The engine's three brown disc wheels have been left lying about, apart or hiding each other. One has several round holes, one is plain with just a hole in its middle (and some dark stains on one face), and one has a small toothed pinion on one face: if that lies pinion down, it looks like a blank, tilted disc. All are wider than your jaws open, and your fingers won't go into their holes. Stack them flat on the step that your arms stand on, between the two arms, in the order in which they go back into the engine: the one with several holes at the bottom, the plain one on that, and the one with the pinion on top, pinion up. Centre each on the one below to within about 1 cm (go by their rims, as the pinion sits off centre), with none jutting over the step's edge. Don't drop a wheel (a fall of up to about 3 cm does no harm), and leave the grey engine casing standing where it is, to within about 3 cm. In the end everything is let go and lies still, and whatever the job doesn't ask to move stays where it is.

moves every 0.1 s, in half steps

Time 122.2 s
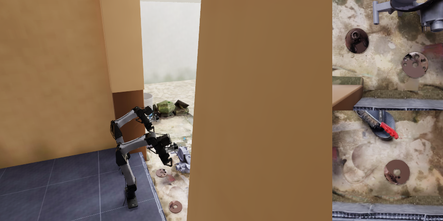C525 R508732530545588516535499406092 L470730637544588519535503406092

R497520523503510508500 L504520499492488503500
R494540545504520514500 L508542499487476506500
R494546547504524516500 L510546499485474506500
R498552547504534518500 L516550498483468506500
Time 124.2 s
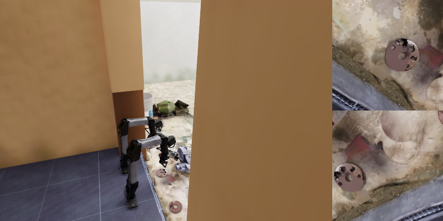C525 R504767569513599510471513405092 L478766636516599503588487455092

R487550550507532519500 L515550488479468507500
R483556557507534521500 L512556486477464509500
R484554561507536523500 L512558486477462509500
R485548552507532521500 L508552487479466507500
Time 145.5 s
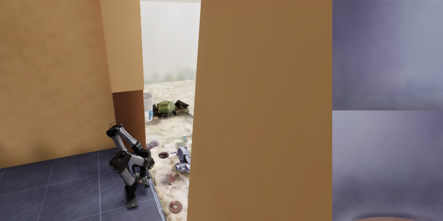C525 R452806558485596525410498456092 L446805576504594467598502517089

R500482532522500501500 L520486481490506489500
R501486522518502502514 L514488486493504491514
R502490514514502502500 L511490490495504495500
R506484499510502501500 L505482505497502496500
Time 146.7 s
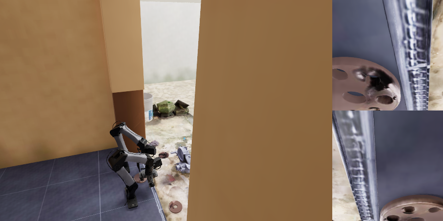C525 R466794550489595528406500465092 L458795575501595469599503514091

R548496451504500503500 L573492460499518494500
R534492467506498501500 L563488471497514490500
R539490473506498499500 L573488470496514486500
R547490472508500497500 L580488467496514486500
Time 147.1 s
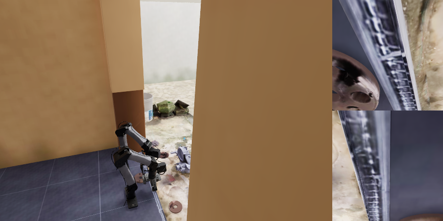C525 R473797544487595527405496468092 L465798570497595470599506509091

R563496461506506497500 L595492457496516486500
R549492471507502493500 L576488467496514486500
R553492473507502491500 L574488468496514486500
R560492468505504491500 L576488467496514488500
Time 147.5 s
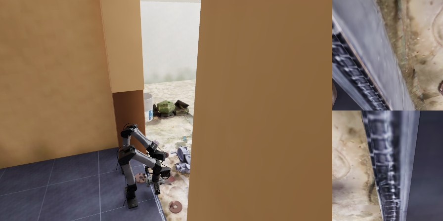C525 R480799538487595528404495472092 L476800564497595470600505504091

R575498458505508493500 L591494459497516490500
R558494470505504491500 L569490471497514490500
R556494468505504489500 L565490473497514490500
R560494464503504492500 L567490471497516492500
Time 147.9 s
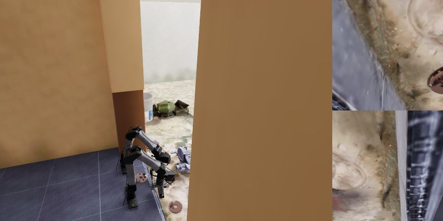C525 R488801533489595530403496477092 L487802559497595469600503499091

R572498454503508494500 L584494462497518494500
R558494464501506492500 L557492474497514496500
R555494462501506492500 L547492477500514500500
R557496458501506494500 L547494475500516502500
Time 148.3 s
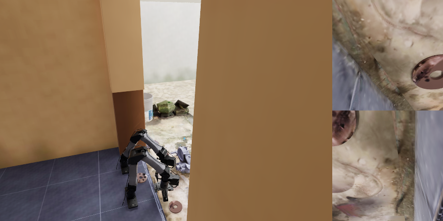C525 R497803528491595531402497481092 L498804553498595469600500494091

R570502448501510494500 L570496466500518500500
R553496459501508494500 L545496478500516502500
R551494459499506494500 L538496483503514504500
R557494456499508494500 L542494482503516506500
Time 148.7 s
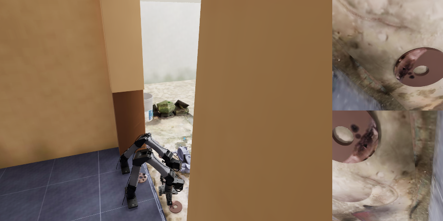C525 R506806523493595531401498486092 L509807547497595469599499488091

R564500449499510496500 L557496474503516504500
R547496457499508496500 L540496482503514504500
R539494462499506496500 L521496491503514508500
R534490465499506496500 L516494496503512508500
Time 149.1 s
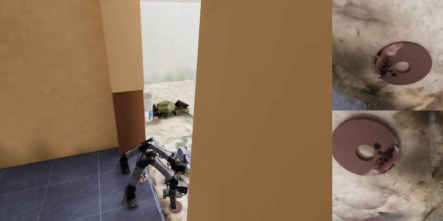C525 R514808518496595531400498491092 L518809542496595469599498483091

R535492463500506498500 L522492495503512506500
R529492464 L514494498503512506500
R522490469500504500500 L506492501503510508500
R515488474 L503490504503510508500
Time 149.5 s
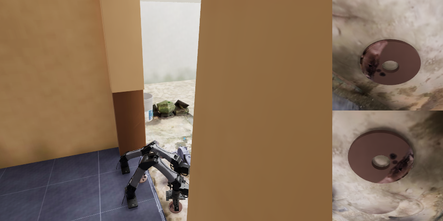C525 R520809515498595531400500493092 L524810539496595469598498480091

R509488477500504500500 L501490506503508506500
R509488475 L499490506503508506500
R509488475 L499490506503508506500
R511488474 L503490506503508506500
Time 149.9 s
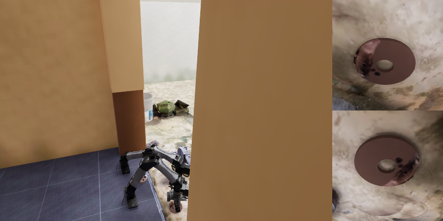C525 R522810514498595531400500495092 L526810537495595469598498479091

R505486477 L497490508503508506500
R499484480 L488490514503506508500
R496484482 L480490517503506508500
R494484485 L486488514503506506500
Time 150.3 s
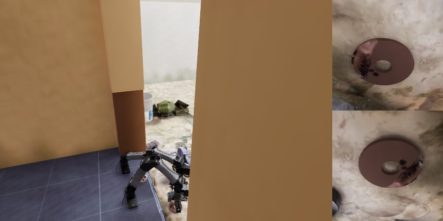C525 R523810513499595531400500495092 L527811537494595470598499478091

R494484485 L488488514503506504500
R494484483 L490486513503506504500
R494486487 L493488511
R493490493 L497488510
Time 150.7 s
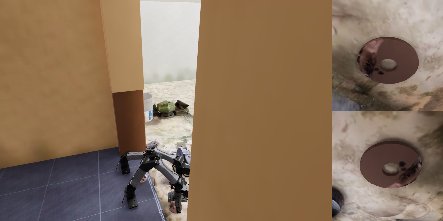C525 R523809511499595531400500495092 L525809538492595470597500476091

R492492499 L499496508
R496494501 L499502508
R500496500 L501502506
R502496500 L501502504
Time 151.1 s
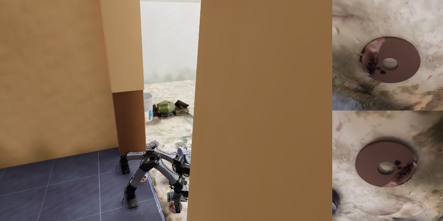C525 R522809511497595532400498495092 L525809538492595471597501475091

R504496499
R504496499
R504496499
R504496499 L504496499
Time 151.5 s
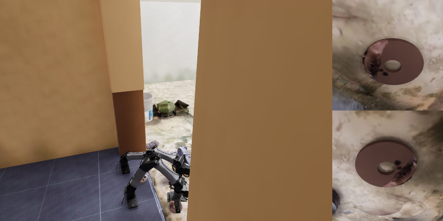C525 R522809511497595532400498495092 L524810538490595471597502475091

R504496499 L506494499
R504496499 L506494499
R504496499 L506494499
R504496499 L506494497
R504496499 L508492497
R504496499 L508492497
R504496499 L508492497
R504496499 L508492497
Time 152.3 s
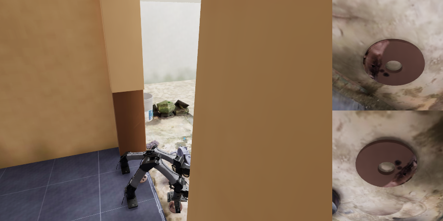C525 R522809511497595532400499495092 L524810538490595471597503475091

R502498500 L508492497
L506494499
hold
hold
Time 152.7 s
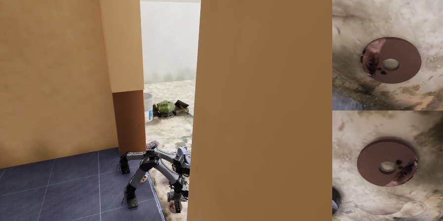C525 R522808511498595531400499495092 L525809538491595471597501475091

hold
R503530494494502499500 L504528501506498499500
R504560487486502500500 L508556501512498496500
R504572485484502500500 L510568501514498496500
R493598491489504506500 L502596500514498500500
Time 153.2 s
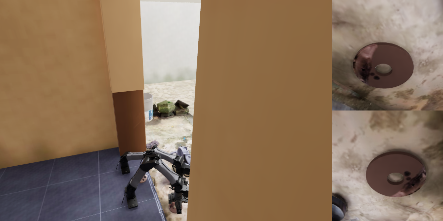C525 R525811509502597526400504495092 L528811539496596473597497475091

R486618498491504509500 L494620499513498504500
R482602504495502511500 L487606496511500507500
R483594508497502508500 L485606492509500505500
R487584510 L486594488506500503500
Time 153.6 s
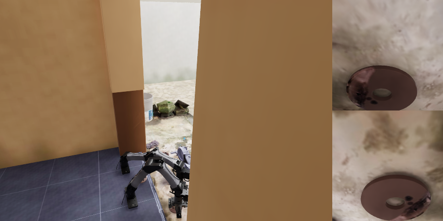C525 R525822508502597523400503496092 L528822539495597476597499476091

R483584512501502506500 L486588488504500503500
R476586515501502510500 L490580485
R476578517501502510500 L486578488505500505500
R478570517501502510500 L481576491505500507500
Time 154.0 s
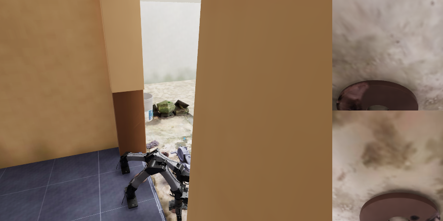C525 R526829508503597522400504496092 L528829538496597476597498476091

R476560515501502510500 L479564491505500507500
R472556514501502510500 L485552490
R470554514502502512500 L486548488
R468558516502502512500 L483554490504502503500
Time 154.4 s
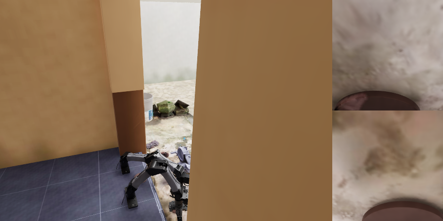C525 R527832508504597522400505496092 L528832538496597476597498476091

R466560517502502514500 L481558491505502505500
R466558517502502514500 L481558491505502505500
R466552515502502512500 L477556493505500507500
R468546514502502512500 L479548493505500507500
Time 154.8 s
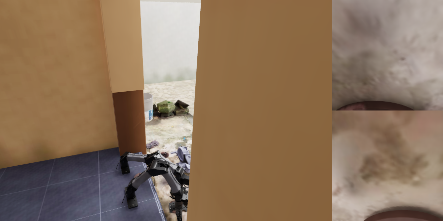C525 R527834509504597522400505496092 L528835537496597476597498476091

R468542514502502512500 L481540492505500505500
R466540515502502514500 L481536492505500505500
R463540513502502514500 L483536492505500505500
R463542513502502514500 L481536494505502505500
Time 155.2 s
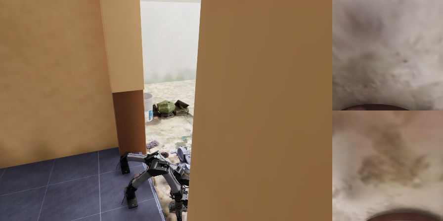C525 R526836509503598522400504496092 L527837537495597477597499476091

R467534510502502512500 L483532494
R479520507501500508500 L492518497
R496506503 L498504500
hold
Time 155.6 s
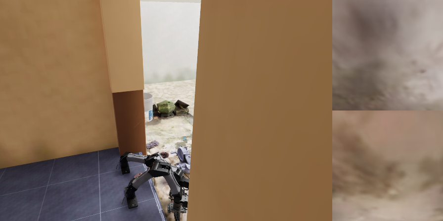C525 R522839511498597523400499496092 L526839536494597478597501475091

hold
R502500500 L500498502
R502498500 L498496502
R503498504 L497494496
R501496510 L497492492
R501496522 L493492481
R500496532 L490492471
R499496534506500499500 L488490467496502503500
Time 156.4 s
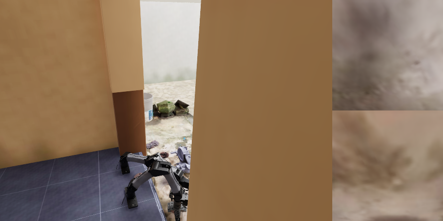C525 R523839513498598521400499495092 L526839535495598480597500475091

R498494529508500499500 L487490461492502501500
R496494527512502498500 L486488454486504502500
R496492533514502498500 L487484445484504502500
R496492533514502498500 L485484446484504502500
R493492535516500500500 L488484443482504502500
R489490536516500500500 L492482439482506500500
R491490536516500500500 L492482439482506500500
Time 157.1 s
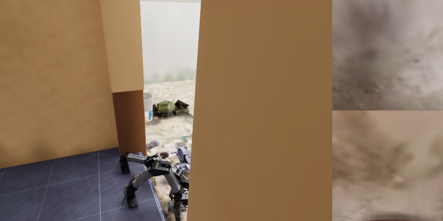C525 R523839513498598521400499495092 L526839535495598481597500475091

R491492536516500500500 L486482441482506502500
R499490534516500500500 L480482444482504502500
R503490536516500500500 L476482443480504501500
R503490534516500500500 L476482445480504503500
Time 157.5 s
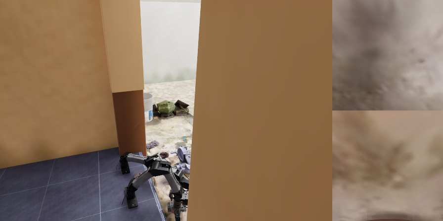C525 R523839513498598521400499495092 L526840535495598480597500476091

R503490534516500500500 L482478444482506500500
R499492534516500500500 L488480443482506500500
R497494535516500500500 L489482445482506502500
R497498535516500500494 L489484445482506502494
R497500535516500500494 L490486443482506500494
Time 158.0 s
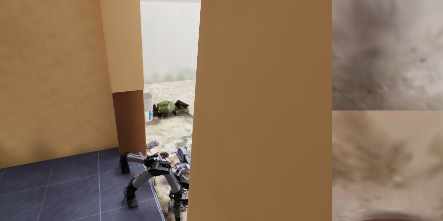C525 R523839513498598521400499495089 L526840535495598480597500476088

R497500535516500500488 L489488445482506502488
R497500535516500500488 L489488445482506500489
R497500537516498500489 L490488443482506500493
R495500537518498500490 L490488443480506501500
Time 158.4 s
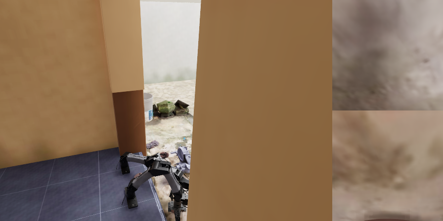C525 R523839513498598520400499496087 L525839535494598481597501476078

R495500539518498500494 L490488443480506501500
R495500539518498500494 L490488443480506501500
R495500539518498500494 L490488443480506501500
R495500537518498500504 L490488443480506501500
R497496537518498500509 L494486444482506500507
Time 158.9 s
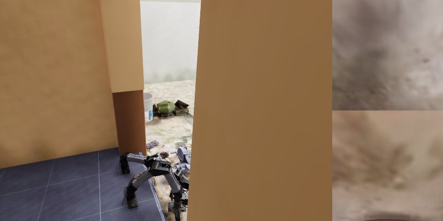C525 R523839513498598520400499496087 L525839535494598481597501476079

R499494536516498500500 L497484446482504500507
R503492534516498500514 L497482448482504500512
R504490532516498500505 L497480450484504502508
R501490534516498500500 L499480448482506502500
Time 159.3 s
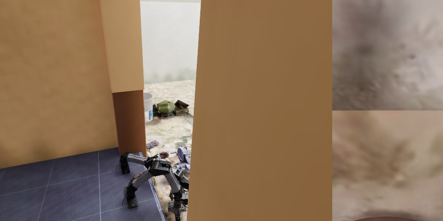C525 R523839513498598520400499496091 L527839534495598481597500476091

R497490535516498500500 L497482448482506502500
R499490534516498500500 L493480448482506500500
R498492533516498500500 L493480448482506500500
R505492534516498500500 L489480449482506500500
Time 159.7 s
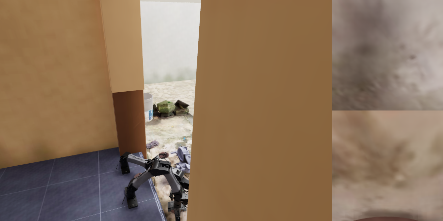C525 R523839513498598520400499496091 L527839534494598481597501476091

R510492533516498500500 L483480450482506500500
R509492533516498500500 L485480450482506500500
R509492533516498500500 L485480450482506500500
R504492532516498500500 L489482451482506500500
R502494532516498500500 L496484452482506498500
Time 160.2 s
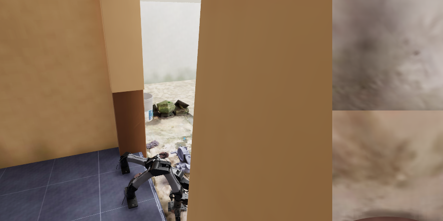C525 R523839513498598520400499496092 L526840534494598480597501476091

R502498532516498500494 L494486454482506500494
R502500532516498500494 L494490454484506500494
R502500532516498500494 L494488454484504500488
R500500532516498500504 L494488454484504500489
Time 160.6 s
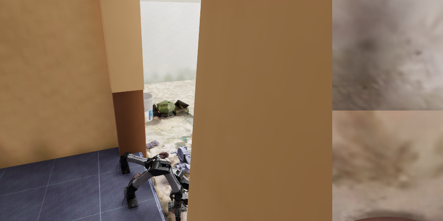C525 R524839513499598520400499496091 L526839534494598481597501475084

R499500534518498500500 L496488454482504500492
R499500534518498500500 L496488454482504500494
R499500534518498500500 L496488454482504500494
R499500534518496500500 L496490454482504500504
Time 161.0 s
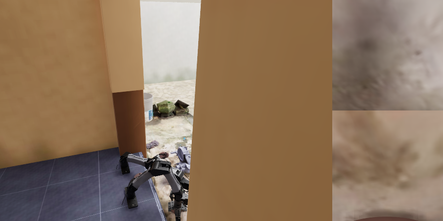C525 R524839513499598520400499497091 L526839534494598481597501475084

R499500534518496500500 L496488454482504500500
R499500534518496500500 L496490454482504500500
R499500534518496500500 L496490454482504500500
R499500534518496500500 L496488454482504498500
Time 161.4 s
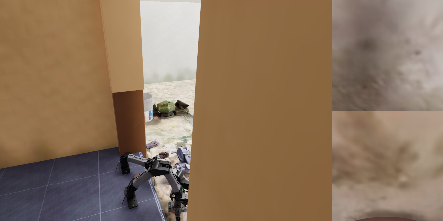C525 R524839513499598520400499497091 L526839534494598481597501475084

R499500534518496500500 L496488454482504498500
R500488532516496498500 L498476458484504498500
R502478530516498498500 L501462460484504498500
R503468526516498498500 L503450461483502496500
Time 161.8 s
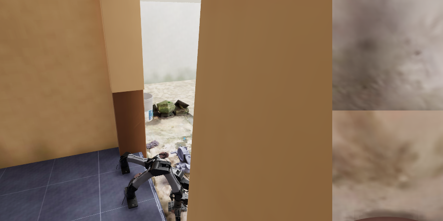C525 R524839513499598520400499497091 L526839534494598481597501475084

R505456524514498496500 L507436465483502496500
R506442529520498497500 L505422459477504497500
R505428534528496496500 L504404453471504498500
R503412538534496497500 L504388443463506497500
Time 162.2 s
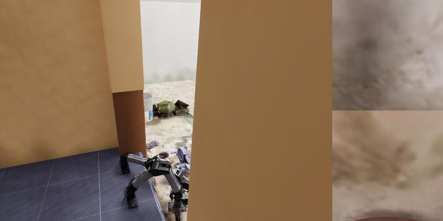C525 R523839513497598520400498497091 L525839533493598480597502475083

R504398546542496498500 L504372437455506498500
R512402547542496494500 L512376440459506495500
R523414549539498489500 L519386443462506491500
R521428552535498489500 L519396445464506491500
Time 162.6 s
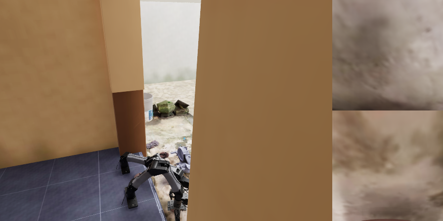C525 R522835512495597523400496497090 L524836532490597476597503475083

R517434552535498491504 L517402445467506492500
R517434552535498491500 L513402448467506492500
R517434552535498491500 L515402446467506492500
R515436552533498491500 L515404446467506492500
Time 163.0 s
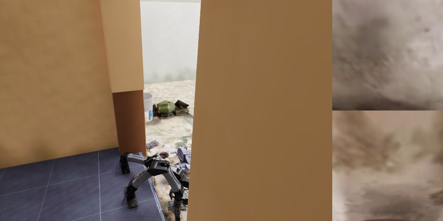C525 R522834512495597523400496497090 L524835533490596476597504475083

R517436552533498490500 L513404446469506492500
R517436552533498491500 L515406446469506492500
R516424556535496491500 L513392450466504490500
R513410563535496491500 L512380454466504490500
R510386573537494491500 L507356463466502490500
